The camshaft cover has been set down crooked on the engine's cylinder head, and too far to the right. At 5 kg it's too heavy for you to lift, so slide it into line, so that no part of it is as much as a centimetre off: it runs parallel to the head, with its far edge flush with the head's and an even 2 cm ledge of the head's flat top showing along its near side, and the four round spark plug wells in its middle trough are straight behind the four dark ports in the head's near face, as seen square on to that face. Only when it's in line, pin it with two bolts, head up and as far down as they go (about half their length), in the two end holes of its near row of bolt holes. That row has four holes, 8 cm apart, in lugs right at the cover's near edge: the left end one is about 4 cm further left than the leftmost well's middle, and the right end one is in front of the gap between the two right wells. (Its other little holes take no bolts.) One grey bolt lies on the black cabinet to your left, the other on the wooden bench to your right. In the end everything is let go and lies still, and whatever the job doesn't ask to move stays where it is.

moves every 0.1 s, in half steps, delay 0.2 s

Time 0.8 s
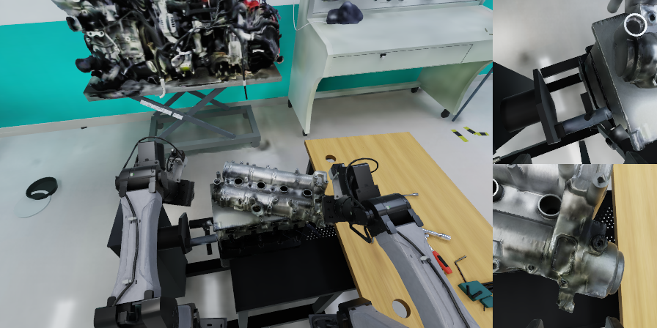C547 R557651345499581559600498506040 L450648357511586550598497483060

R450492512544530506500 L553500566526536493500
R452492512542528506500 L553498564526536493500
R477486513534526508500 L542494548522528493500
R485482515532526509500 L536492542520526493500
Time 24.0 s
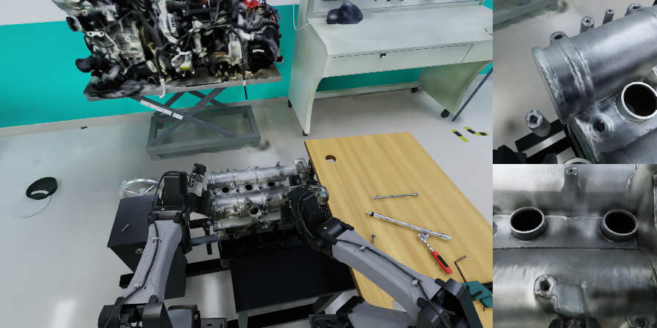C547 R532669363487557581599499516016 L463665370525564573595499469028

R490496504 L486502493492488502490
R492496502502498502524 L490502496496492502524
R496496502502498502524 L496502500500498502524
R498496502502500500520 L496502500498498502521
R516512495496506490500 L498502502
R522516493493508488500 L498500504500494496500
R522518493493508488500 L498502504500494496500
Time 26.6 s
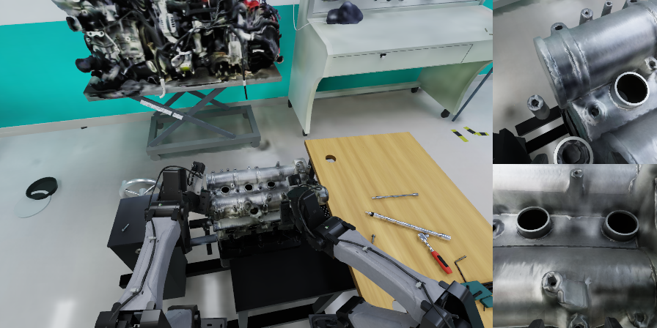C547 R532667362487558580598499517038 L462662366522569569596497473039

R528446489494506502500 L446444500505448478500
R544460490488508503500 L446440504507446478500
R556480492482512503500 L444438508511446477500
R564492493480512505500 L442438511511444477500
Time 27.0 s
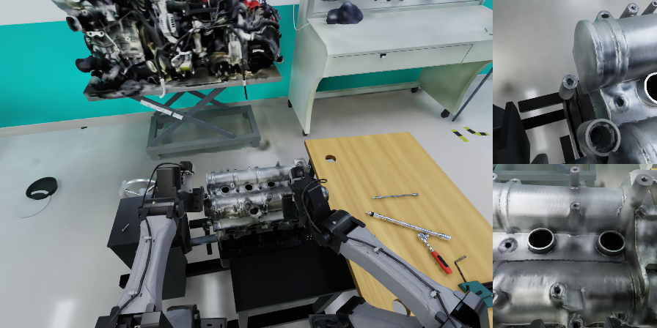C547 R533658361487558580599499517038 L456662364514574566599487494039

R558498491478510507500 L440442511511444477500
R556500492478508507500 L442442511511444477500
R552496492478508509500 L441446513509444478500
R550496494478506509500 L441452513507444478500
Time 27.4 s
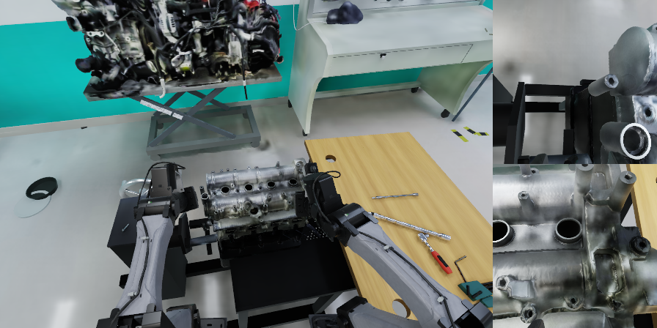C547 R544658361495565575600499508039 L449661362505576565595477520039

R548502494478506509500 L441456513507442478500
R548508496476504507500 L440458511507442478500
R546514496474504507500 L442458511507444480500
R546514498474504507500 L440456511507444480500
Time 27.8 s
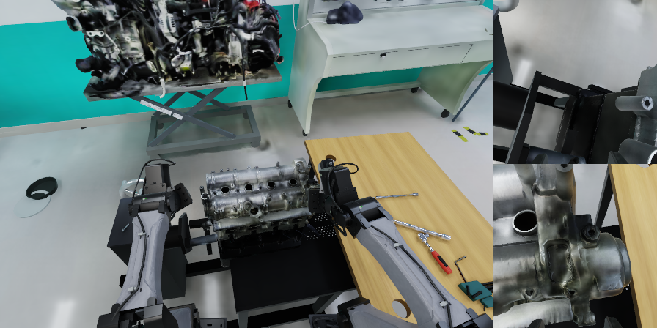C547 R555657360500572570600501499039 L442662362497579561584469545039

R546512498476504507500 L440458511505444480500
R546510498476504507500 L440460509505442480500
R546510498476504507500 L440462507505442480500
R546512496476504509500 L440464505503444480500
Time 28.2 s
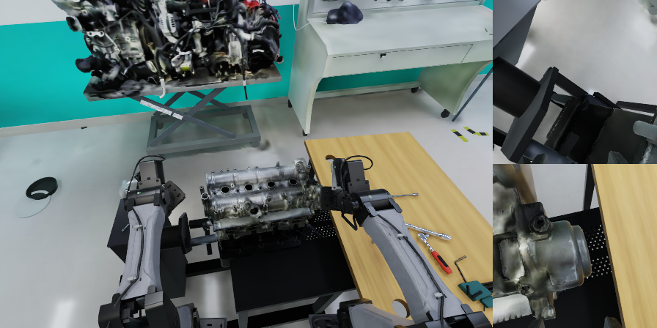C547 R564659360504579561600500493039 L436663361490583555566464566039

R546514496476504509500 L440464505503444480500
R546518496476504509500 L440466505503444482500
R542520496476504509500 L442470503503444482500
R542522496476506511500 L442472503503444482500
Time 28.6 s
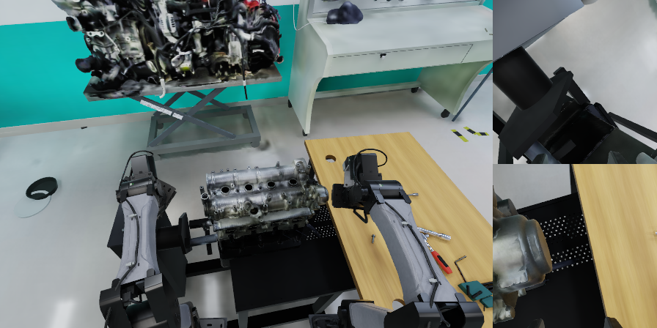C547 R574660360507585552599500486039 L429663360486587547542462583039

R542524496476506511500 L440472503503444482500
R542524496477506513500 L440474503501444482500
R540528496477506513500 L440476501501444482500
R538530496477506513500 L440480499501444482500
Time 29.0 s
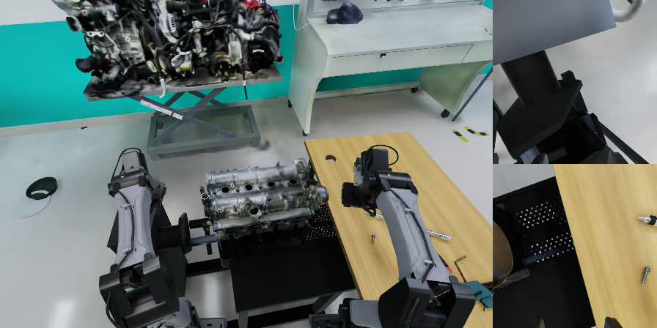C547 R583664359509590542598499481039 L422665360485591539515464592039

R538534494477506513500 L442484497501444482500
R538534494477506515500 L442484497501444482500
R536538494477506515500 L442486499501444480500
R534540494477506515500 L444488498501444480500
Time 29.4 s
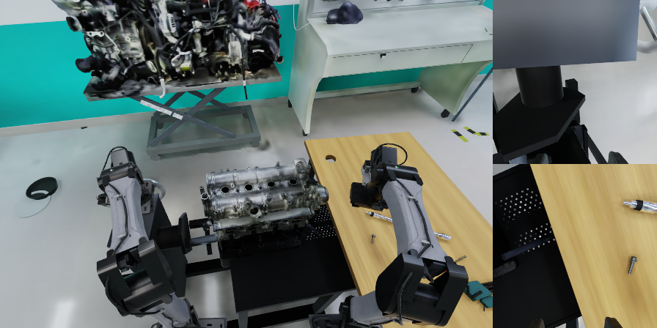C547 R591668359510594532597498476039 L414667359485594530487468594039

R532542495477506517500 L446490496501444480500
R534544492477508517500 L450494496501446478500
R534546492477508517500 L450496496501446478500
R532548493477508517500 L448498496503444478500
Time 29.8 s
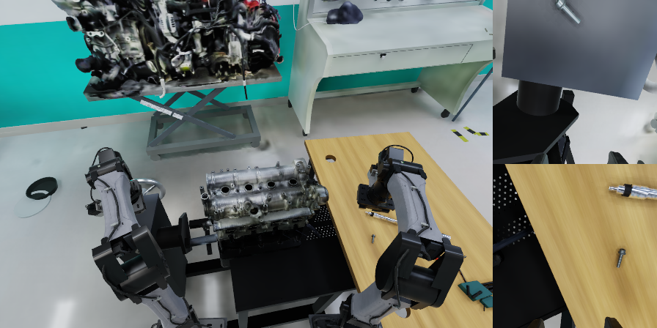C547 R598674358508597521596498472039 L406669358487597522460475588039

R530550491477508519500 L448502496503444478500
R532550491477510519500 L450504496503444478500
R532550489475510519500 L450504496503446478500
R530550489475510517500 L450506494501446478500
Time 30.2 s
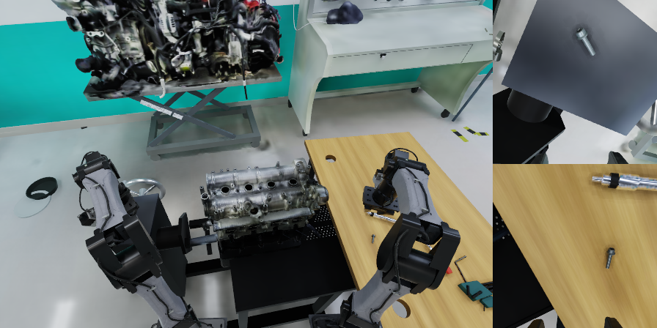C547 R605682359506599511595498468039 L398673356492598516436483575039

R527548487477510517500 L452504496501448478500
R523544483477508517500 L458504496503452480500
R519536483479508515500 L468500495503458484500
R509524484485506515500 L480492497503470488500
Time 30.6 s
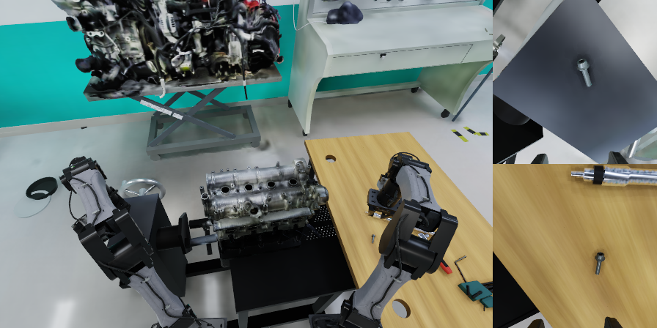C547 R611689359502600502593499464039 L390677356498599512418492556039

R505522482485506513500 L482488499504476490500
R505520482485506513500 L480488501506478490500
R507524484485506513500 L478492497504478490500
R509526482483506513500 L478494497504478490500
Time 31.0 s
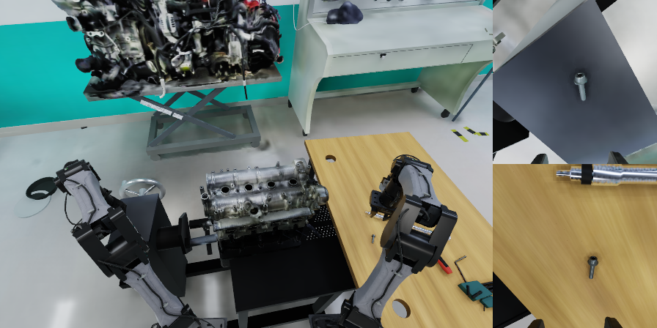C547 R613691359500600498592499462039 L388679355501599511411497545039

R509526480483506513500 L480492497504478492500
R509524480483506513500 L482492499504480492500
R505522478484506511500 L484488499504482492500
R501516478484506511500 L486486499504488494500
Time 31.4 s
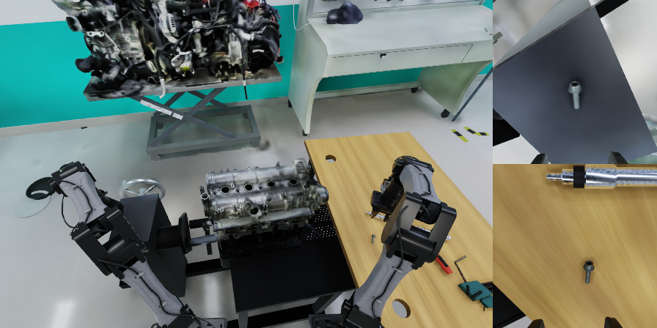C547 R615694359498600495592500461039 L385681355504599510407500537039

R499512478486504511500 L492486498504490496500
R497512478486504511500 L494484498506494496500
R497514478488504511500 L494484498506494496500
R497514478488504511500 L494484498506494496500
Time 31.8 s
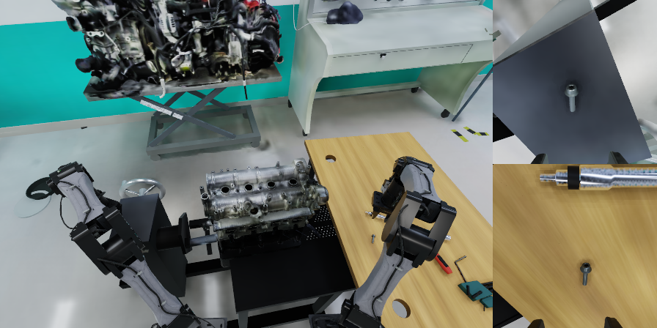C547 R616695359498600494592500460039 L384681355505599510406501533039

R497512482490504508500 L494486498504496498500
R495506488492502506500 L498492500
R494500496
R496498500
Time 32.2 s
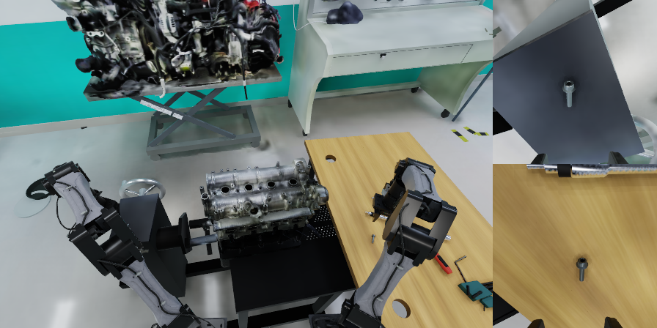C547 R616696357495599489591500459039 L383679354506599512405502531039

R496498500
hold
hold
hold
